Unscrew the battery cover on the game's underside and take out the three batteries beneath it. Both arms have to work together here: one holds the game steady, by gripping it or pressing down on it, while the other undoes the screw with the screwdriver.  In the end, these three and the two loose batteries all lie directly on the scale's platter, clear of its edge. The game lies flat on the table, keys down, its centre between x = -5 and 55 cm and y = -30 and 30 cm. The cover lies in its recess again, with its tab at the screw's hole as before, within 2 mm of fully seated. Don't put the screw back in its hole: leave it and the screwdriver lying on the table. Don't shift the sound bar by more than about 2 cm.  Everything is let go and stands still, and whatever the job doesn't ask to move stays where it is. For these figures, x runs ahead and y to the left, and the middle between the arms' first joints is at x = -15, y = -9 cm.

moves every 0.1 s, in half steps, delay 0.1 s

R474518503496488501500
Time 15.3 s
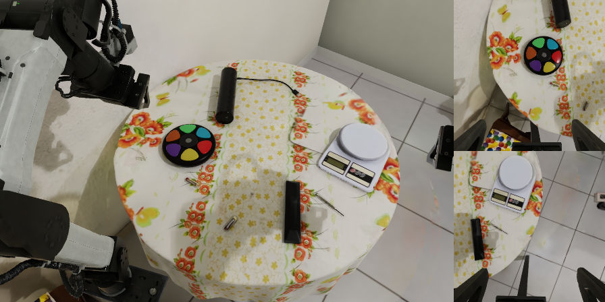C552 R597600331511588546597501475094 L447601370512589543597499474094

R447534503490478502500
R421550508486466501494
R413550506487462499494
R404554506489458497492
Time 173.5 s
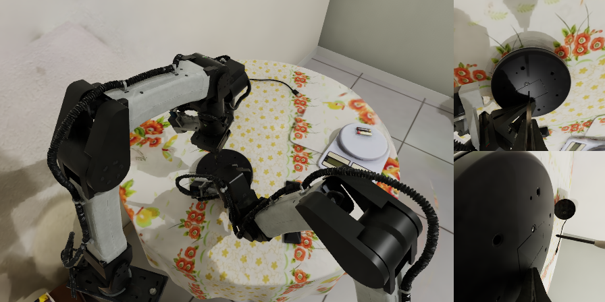C552 R503666370491548587497412548000 L491646371504600505540494592004

R500512494495498495500 L497492497
R500512494495498495500 L500494498
R503512495495498495500 L500494500
R503512495495498495500 L500496502
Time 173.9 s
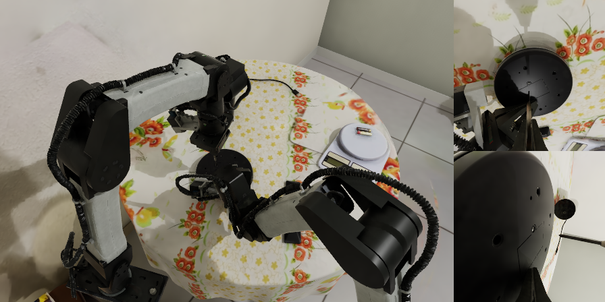C552 R503666370491548587497412548000 L491645371503600504540495592004

R503512495495498495500
R500512494495498495500
R500512494495498495500
R500512494495498495500 L500498500502534500496
R503512495495498497500 L500498502502566501496
R503512495495498495500 L502500501503594503496
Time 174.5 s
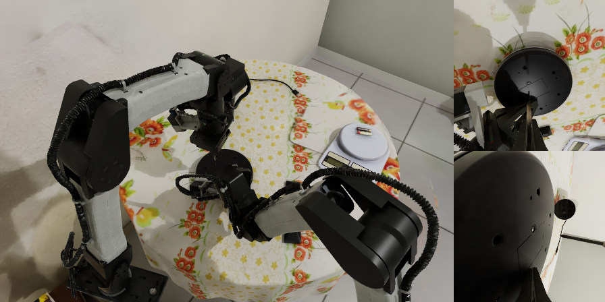C552 R503666370491548587497412548000 L491645371504600504549495587004

R501512496495498495500 L502500501503610503496
R500512494495498495500 L502502501503618503496
R500512494495498495500 L502504501501622504496
R501512496495498495500 L502506501501624504496
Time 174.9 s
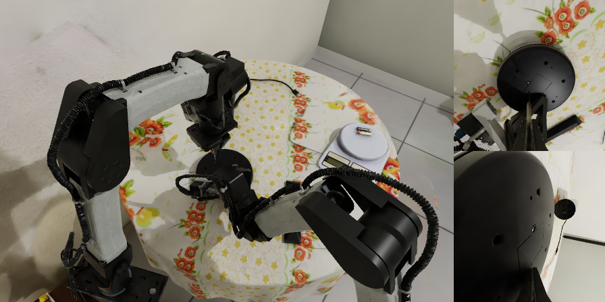C552 R503666370491548587497412548000 L491645371504600504582494558004

R503512495495498495500 L502508501501624506496
R503512495495498495500 L502512501500626506496
R500512494495498495500 L504514501500626506496
R500512494495498495500 L505514503500626506496
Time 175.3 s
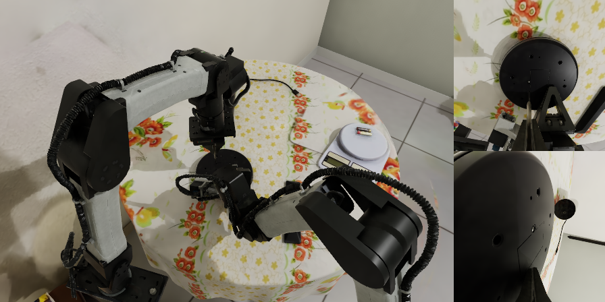C552 R503666370491548587497412548000 L491644371504600503600496504004

R501512496495498495500 L505516503500626506496
R503512495495498495500 L503518503500626506496
R503512495495498497500 L505518503500626506496
R500512494495498495500 L503518503500626506496
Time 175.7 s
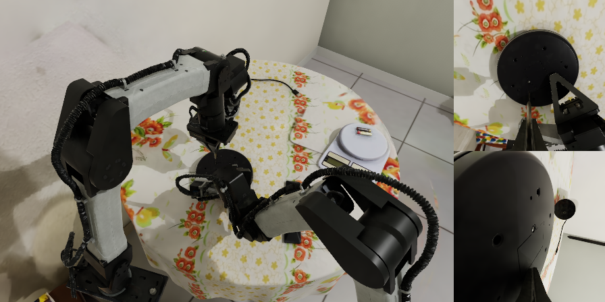C552 R503666370491548587497412548000 L491644371503600501585498448004

R500512494495498495500 L503516503500626506496
R500512494495498495500 L505520503500592506496
R503512495495498495500 L505524503499558504496
R503512495495498497500 L505528503499532504496
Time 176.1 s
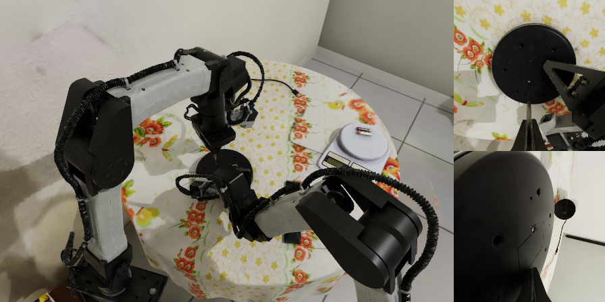C552 R503666370491548587497412548000 L491644371502600500549499413004

R501512496495498495500 L505530503499518502496
R500512494495498495500 L505534503499512502496
R500512494495498495500 L505538503499508502496
R501512496495498497500 L505538503499506502496
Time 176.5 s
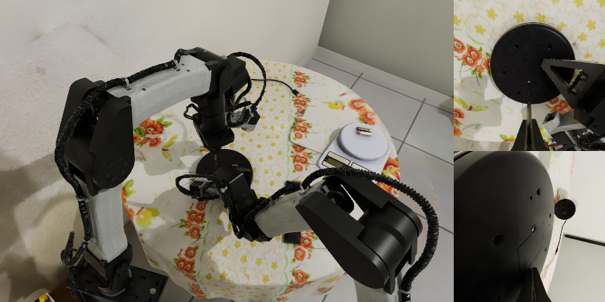C552 R503666370491548587497412548000 L491645371502600500542499409004

R501512496495498495500 L505534503499506502496
R500512494495498495500 L505532505499506502496
R500512494495498495500 L505530505499506502496
R501512496495498495500 L505526503
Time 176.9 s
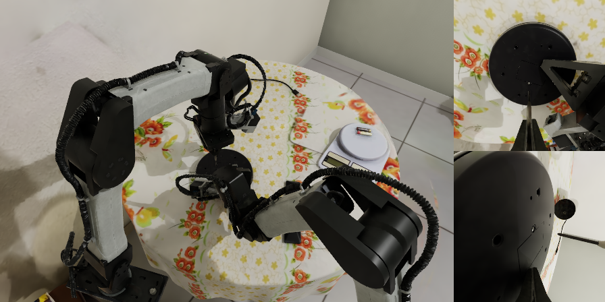C552 R503666370491548587497412548000 L491647371502600500541499409004

R503512495495498495500 L502516501
R503512495495498495500 L502504501
R501512496495498495500
R500512494495498497500
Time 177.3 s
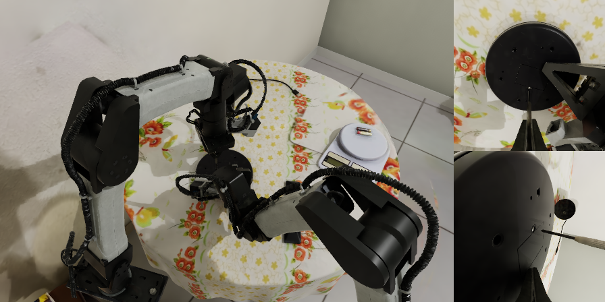C552 R503666370491548587497412548000 L492649372501600499539499408004

R500512494495498495500
R500512494495498495500
R501512496495498495500 L500500500
R501512496495498497500 L502502500
R503512495495498495500
R501512496495498495500
R500512494495498495500
R500512494495498497500
R501512496495498497500
R501512496495498495500
R500512494495498495500
R500512494495498495500
R501512496495498495500
R503512495495498495500 L502498500
R501512496495498497500 L504500499
R500512494495498497500
R500512494495498495500
R500512494495498495500
R501512496495498495500
R503512495495498497500
R503512495495498495500
R500512494495498495500
R500512494495498497500
R500512494495498495500
R501512496495498495500 L500500500
R501512496495498497500 L500502500
R503512495495498497500
R501512496495498495500 L500504498499500502496
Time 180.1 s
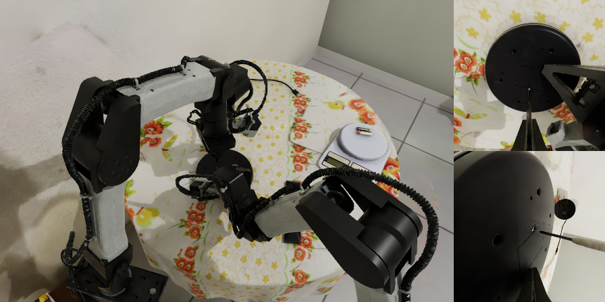C552 R503666370491548587497412548000 L492650372501600499539499408005

R500512494495498495500 L500506498
R500512494495498497500 L498506499
R500512494495498497500 L498504499
R501512496495498495500 L498504499
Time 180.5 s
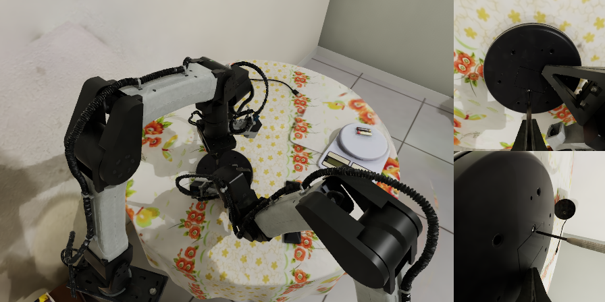C552 R503666370491548587497412548000 L492651372501600499539499408005

R501512496495498495500 L498504499
R501512496495498497500 L498504499
R501512496495498497500 L497504497
R500512494495498497500 L497504497
R500512494495498495500 L495504497
R500512494495498495500 L497504497
R501512496495498497500 L497502497
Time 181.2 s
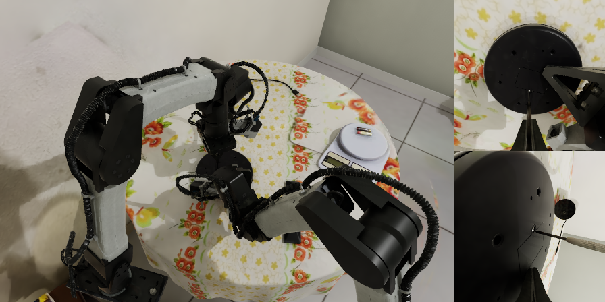C552 R503666370491548587497412548000 L492651372500600499539499408005

R501512496495498497500
R501512496495498497500
R500512494495498495500
R500512494495498495500 L500498500
R500512494495498495500 L500496500
R501512496495498497500 L500494500
R503512495495498497500 L500490500
R501512496495498497500 L500488500501500498495
R500512494495498495500 L500486500
R500512494495498495500 L498486500
R500512494495498497500 L497486503
R501512496495498497500 L497488503
R501512496495498497500 L495488503
R500512494495498495500 L496486501
R500512494495498495500 L498488500
R500512494495498497500 L498488500
R501512496495498497500 L498488500
R501512496495498497500 L498488500
R501512496495498495500 L498488500
R500512494495498497500 L498488500
R500512494495498497500 L498488500
R500512494495498495500 L496488501
R501512496495498495500 L498490500
R501512496495498497500 L498494500
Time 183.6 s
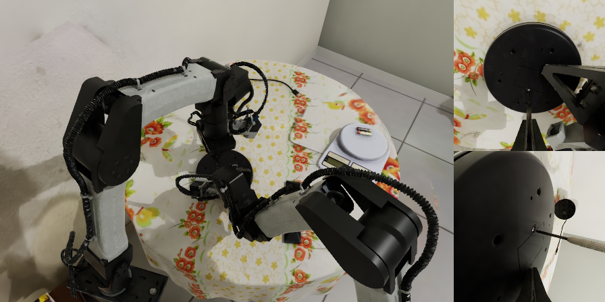C552 R503666370492548587497412548000 L492650371501600499539499408005

R501512496495498497500 L499496502
R500512494495498495500 L499498504
R500512494495498495500 L501498504
R500512494495498497500 L501498504
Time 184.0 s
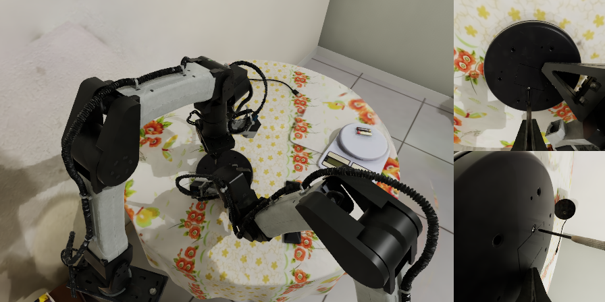C552 R503666370492548587497412548000 L491650371501600499539499408005

R503512495495498497500
R501512496495498495500
R500512494495498497500
R500512494495498497500 L502502500
R501512496495498495500 L504502499
R501512496495498497500 L503502497
R500512494495498497500 L505502497
R500512494495498497500 L505502497
R500512494495498497500 L505502497
R501512496495498495500 L505502497
R501512496495498495500 L505502497
R500512494495498497500 L503502497
R500512494495498497500 L502502500
R501512496495498495500
R501512496495498495500
R501512496495498497500
R500512494495498497500 L502504500
R500512494495498495500 L502506500
R500512494495498495500 L502506500
R501512496495498497500 L502508500499500502495
R503512495495498497500 L502510500
R501512496495498497500 L502510500
R500512494495498495500 L502512500
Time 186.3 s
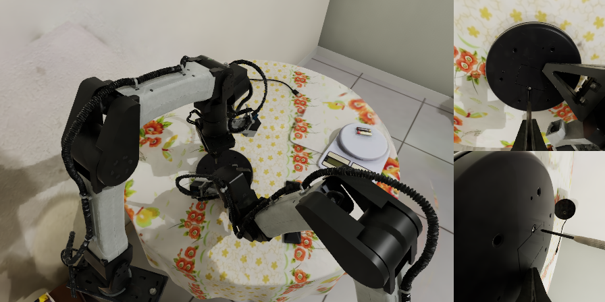C552 R503666370492548587497412548000 L492650372501600499540499408005

R500512494495498497500 L502514500
R500512494495498495500 L501516498497500503495
R501512496495498497500 L501516498
R501512496495498497500 L501514498
R501512496495498497500 L501514498
R500512494495498495500 L501514498
R500512494495498497500 L501514498
R500512494495498497500 L502514500
R501512496495498497500 L502510500
R501512496495498497500 L500504500
R501512496495498495500
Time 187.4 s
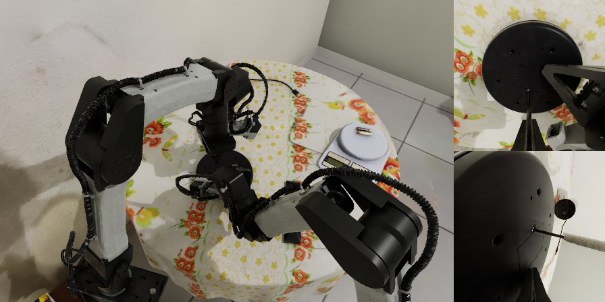C552 R503666370491548587497412548000 L492651371500600498540498408005

R500512494495498495500
R500512494495498497500
R501512496495498495500 L500506502
R501512496495498495500 L500512502
R500512494495498495500 L500518502
R500512494495498495500 L500524502
R501512496495498497500 L500530502
R503512495495498495500 L498536500
R501512496495498495500 L498542500
R500512494495498495500 L498546499
R500512494495498495500 L498552499
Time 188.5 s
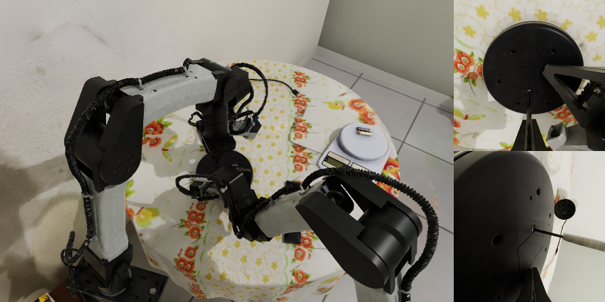C552 R503666370491548587497412548000 L492651372500600499540499408005

R501512496495498495500 L498556499
R503512495495498495500 L498560499
R503512495495498495500 L498560500
R500512494495498495500 L498564500495500503496
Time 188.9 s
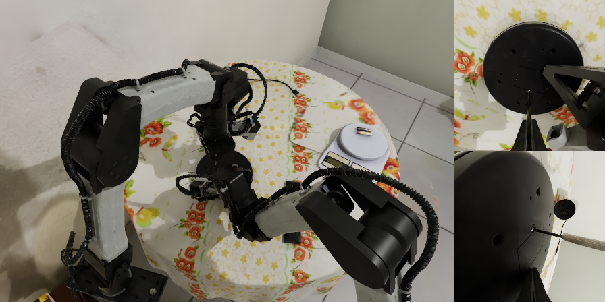C552 R503666370491548587497412548000 L492652371501600500540500408004

R500512494495498495500 L500566500495500503496
R500512494495498495500 L498570500495500503496
R503512495495498495500 L500572502
R503512495495498495500 L500574502
R503512495495498495500 L500576502495500503496
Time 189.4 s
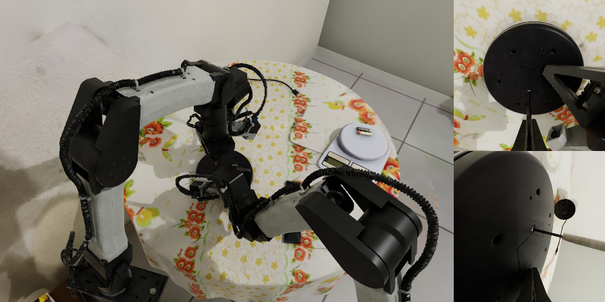C552 R503666370491548587497412548000 L492652371501600500540500408004

R500512494495498495500 L501578504495500503496
R500512494495498495500 L501580504495500503496
R500512494495498495500 L501582504495500503496
R503512495495498495500 L501582504495500503496
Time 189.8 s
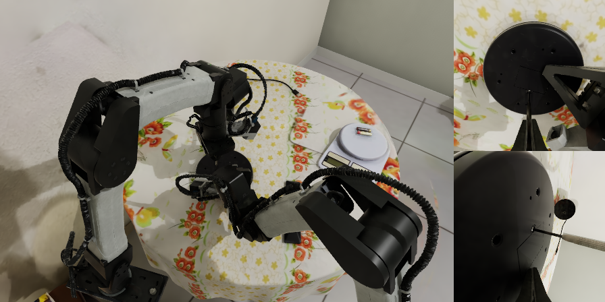C552 R503666370491548587497412548000 L492652371502600501540500408004

R503512495495498495500 L501584504493500504496
R503512495495498495500 L501586504493500506496
R500512494495498495500 L501586504493500506496
R500512494495498495500 L501586504493488504496
R500512494495498495500 L501588504493476504496
R503512495495498495500 L501588504493466504496
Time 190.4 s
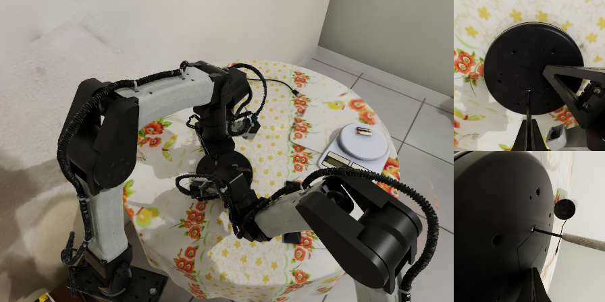C552 R503666370491548587497412548000 L492652371502600501541500409004

R503512495495498495500 L501590504493460504496
R503512495495498495500 L501590504493456504496
R500512494495498495500 L501590504493456504496
R500512494495498495500 L501590504493466504496
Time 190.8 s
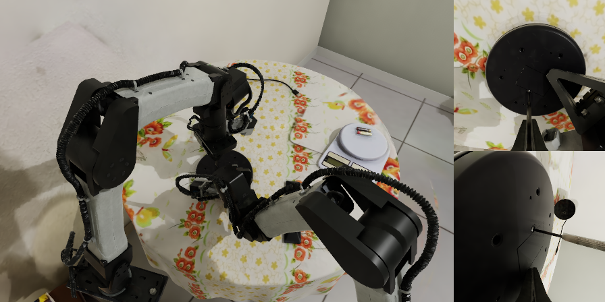C552 R503666370491548587497412548000 L492652371502600502559500419004

R500512494495498495500 L501590504493478504496
R503512495495498495500 L501590504493488504496
R503512495495498495500 L501590504493494504496
R503512495495498495500 L501588504493496504496
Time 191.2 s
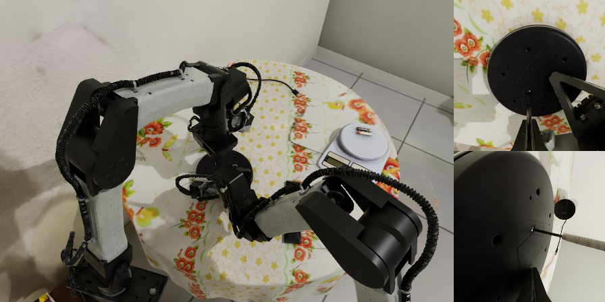C552 R503666370491548587497412548000 L492652371502600502565500424004

R500512494495498495500 L501588504493496504496
R500512494495498495500 L501588504493496504496
R500512494495498495500 L501588504493496504496
R503512495495498495500 L501590504493496504496
R503512495495498495500 L501590504493496504496
R503512495495498495500 L501590504493498504496
R500512494495498495500 L501590504493498504496
R500512494495498495500 L501590504493486504496
R500512494495498495500 L501590504493474504496
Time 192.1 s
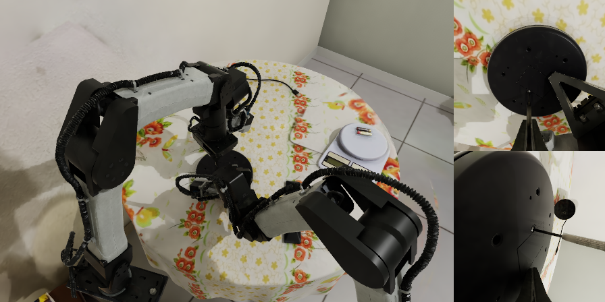C552 R503666370491548587497412548000 L492652371502600502566500424004

R503512495495498495500 L501590504493464504496
R503512495495498495500 L501590504493458504496
R503512495495498495500 L501592504493454504496
R500512494495498495500 L501592504493454504496
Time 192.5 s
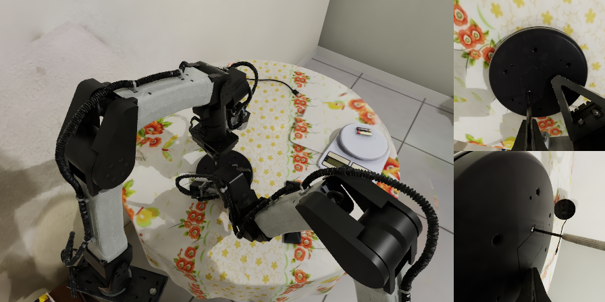C552 R503666370491548587497412548000 L492652371502600502577499437004

R500512494495498495500 L501592504493466504496
R500512494495498495500 L501592504493478504496
R503512495495498495500 L501592504493486504496
R503512495495498495500 L501592504493492504496
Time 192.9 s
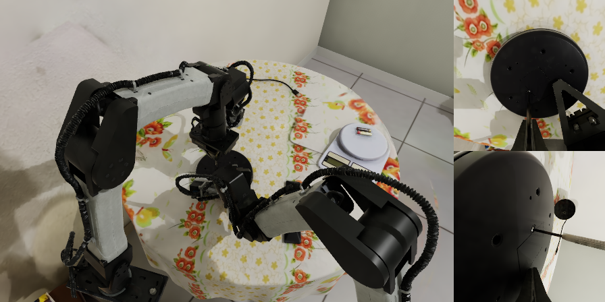C552 R503666370491548587497412548000 L492652371503600502584499446004

R503512495495498495500 L501592504493494504496
R500512494495498495500 L503592503493498504496
R500512494495498495500 L503592503493498504496
R500512494495498495500 L501592504493498504496
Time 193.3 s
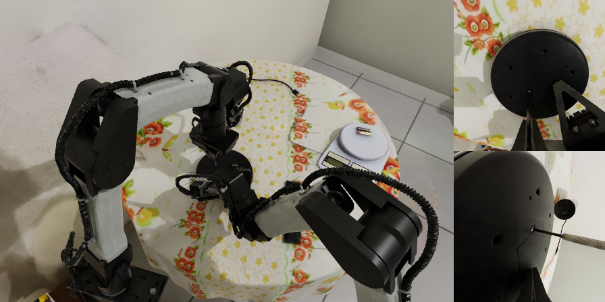C552 R503666370491548587497412548000 L492652371503600502586499449004

R503512495495498495500 L503592503493498504496
R503512495495498495500 L503592503493498504496
R503512495495498495500 L501594504493498504496
R500512494495498495500 L503594503493500504496
R500512494495498495500 L503594503493488504496
R500512494495498495500 L501594504493476504496
R503512495495498495500 L503594503493464504496
R503512495495498495500 L503594503493460504496
R503512495495498495500 L503592503493456504496
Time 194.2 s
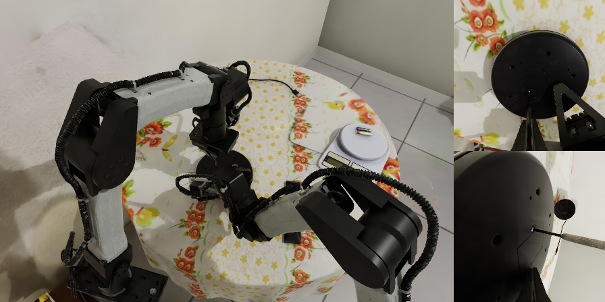C552 R503666370491548587497412548000 L492652371503600502590499457004

R500512494495498495500 L503592503492454502496
R500512494495498495500 L503592503493466504496
R500512494495498495500 L502592501493478504496
R503512495495498495500 L503592503493486504496
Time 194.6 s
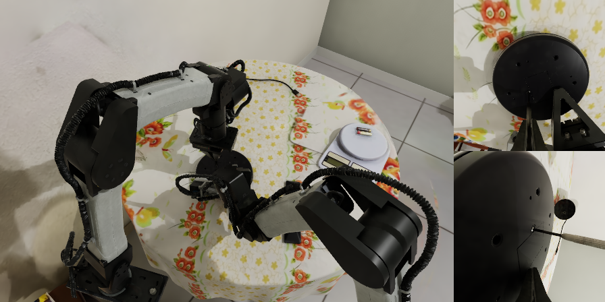C552 R503666370491548587497412548000 L491652372503600503597498474004

R503512495495498495500 L502592501493492504496
R503512495495498495500 L502594501493494504496
R500512494495498495500 L502594501493496504496
R500512494495498495500 L503592503493496504496
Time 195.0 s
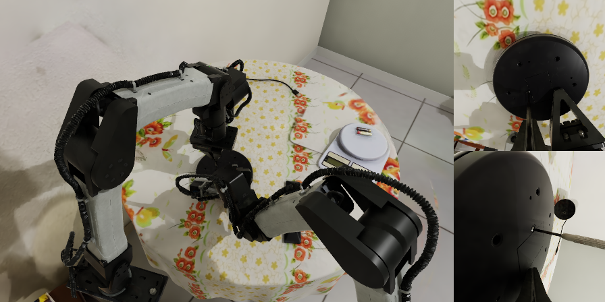C552 R503666370491548587497412548000 L491652372503600503597498477004

R501512496495498495500 L503592503493496504496
R503512495495498495500 L503592503493496504496
R503512495495498495500 L502594501491498504496
R500512494495498495500 L502594501491498504496
R500512494495498495500 L502594501491498504496
R500512494495498495500 L502594501491486504496
R503512495495498495500 L502594501491474504496
R503512495495498495500 L503594503491466504496
R503512495495498495500 L502594501490460502496
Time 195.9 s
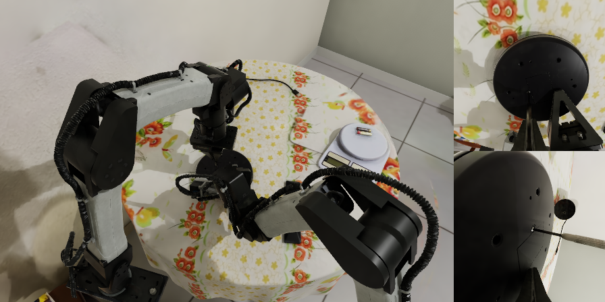C552 R503666370491548587497412548000 L491652372503600503599498484004

R500512494495498495500 L502594501490458502496
R500512494495498495500 L502592501490456502496
R500512494495498495500 L503594503491466504496
R503512495495498495500 L503592503491476504496
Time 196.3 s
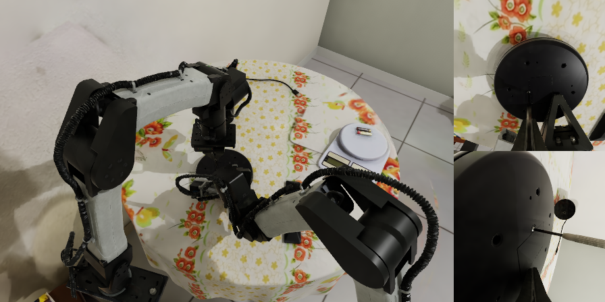C552 R503666370491548587497412548000 L491652372503600503600497501004

R503512495495498495500 L503592503491486504496
R503512495495498495500 L502592501491490504496
R500512494495498495500 L502592501491494504496
R500512494495498495500 L502592501491494504496
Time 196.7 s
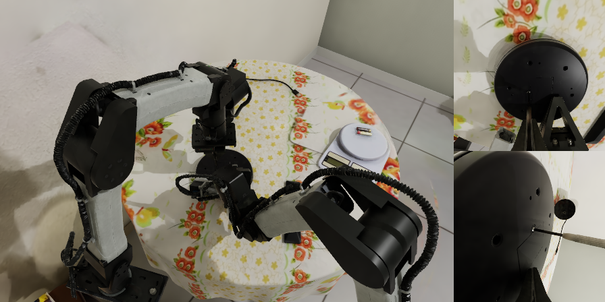C552 R503666370491548587497412548000 L491652372503600503600497505004

R500512494495498495500 L502592501491496504496
R503512495495498495500 L502592501491496504496
R503512495495498495500 L502592501491496504496
R503512495495498495500 L502594501491496504496
R500512494495498495500 L502594501491496504496
R500512494495498495500 L502594501491496504496
R500512494495498495500 L502594501490488502496
R503512495495498495500 L502596501490478502496
R503512495495498495500 L502596501490470502496
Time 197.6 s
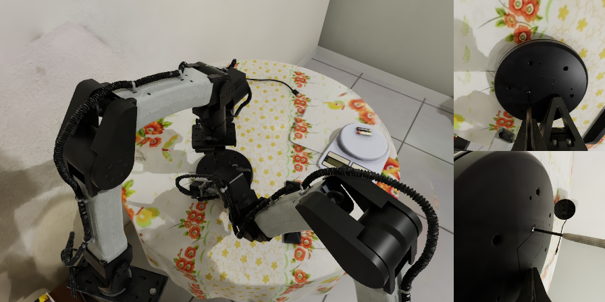C552 R503666370491548587497412548000 L491652372503600503600497508004

R503512495495498495500 L502594501491464504496
R500512494495498495500 L502594501491462504496
R500512494495498495500 L503594503490462502496
R500512494495498495500 L502594501490470502496
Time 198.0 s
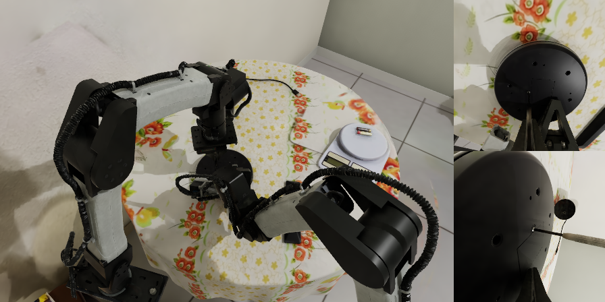C552 R503666370491548587497412548000 L491652372503600504598497521004

R503512495495498495500 L502594501490480502496
R503512495495498495500 L502592501491486504496
R503512495495498495500 L502592501491490504496
R500512494495498495500 L503592503491492504496
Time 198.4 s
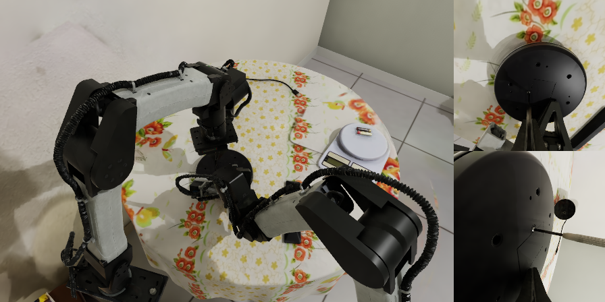C552 R503666370491548587497412548000 L491652372503600504596497529004

R500512494495498495500 L502594501490494502496
R500512494495498495500 L504594501490494502496
R503512495495498495500 L504594501490496502496
R503512495495498495500 L502594501491496504496
R503512495495498495500 L503596503491496504496
R500512494495498495500 L502596501491496504496
R500512494495498495500 L502596501490496502496
R500512494495498495500 L502596501490482502496
R503512495495498495500 L502596501490470502496
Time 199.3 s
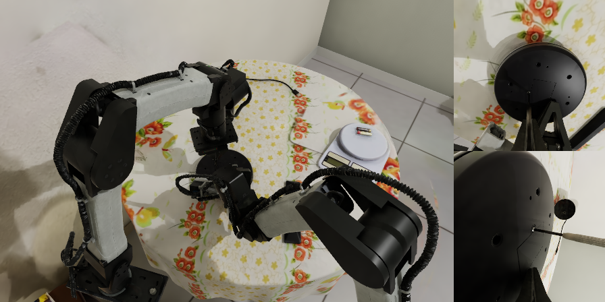C552 R503666370491548587497412548000 L491652372502600504595497530004

R503512495495498495500 L502596501490458502496
R503512495495498495500 L502596501490452502496
R500512494495498495500 L502596501490462502496
R500512494495498495500 L502596501491474504496
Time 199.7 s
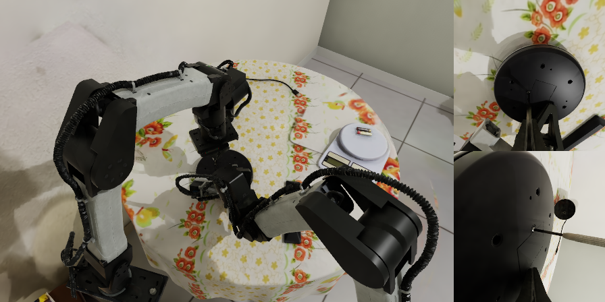C552 R503666370491548587497412548000 L491652372502600504590496544004

R500512494495498495500 L503594503491484504496
R503512495495498495500 L502594501491490504496
R503512495495498495500 L504594501490494502496
R503512495495498495500 L504596501490496502496
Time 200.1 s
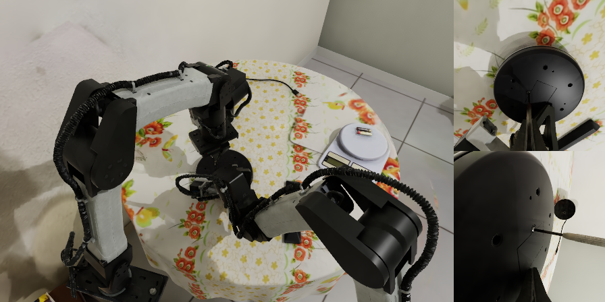C552 R503666370491548587497412548000 L491652372502600504586496551004

R500512494495498495500 L504596501490498502496
R500512494495498495500 L504596501490498502496
R500512494495498495500 L503596503491498504496
R503512495495498495500 L503596503491498504496
R503512495495498495500 L502596501491498504496
R503512495495498495500 L504596501490498502496
R500512494495498495500 L504598501490498502496
R500512494495498495500 L504598501490484502496
R500512494495498495500 L502598501490472502496
R503512495495498495500 L502598501490460502496
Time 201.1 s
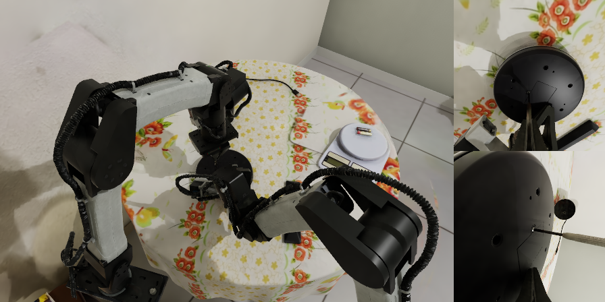C552 R503666370491548587497412548000 L491652372502600504585496553004

R503512495495498495500 L502596501490454502496
R503512495495498495500 L503596503490464502496
R500512494495498495500 L503596503490476502496
R500512494495498495500 L505594503490486502496
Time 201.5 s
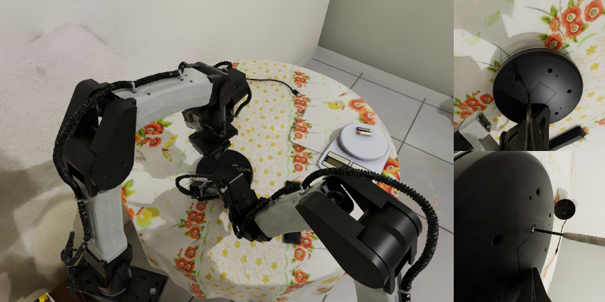C552 R503666370491548587497412548000 L491652372502600504575496566004

R500512494495498495500 L503594503490490502496
R503512495495498495500 L503594503491492504496
R503512495495498495500 L503594503491494504496
R503512495495498495500 L503596503490496502496
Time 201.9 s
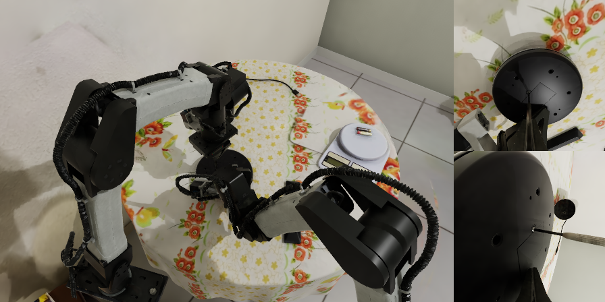C552 R503666370491548587497412548000 L491652372502600504573496569004

R500512494495498495500 L505596503490496502496
R500512494495498495500 L505596503490496502496
R500512494495498495500 L505596503490496502496
R503512495495498495500 L505596503490496502496
R503512495495498495500 L505596503490498502496
R503512495495498495500 L503596503491484504496
R500512494495498495500 L503596503490472502496
R500512494495498495500 L503596503490460502496
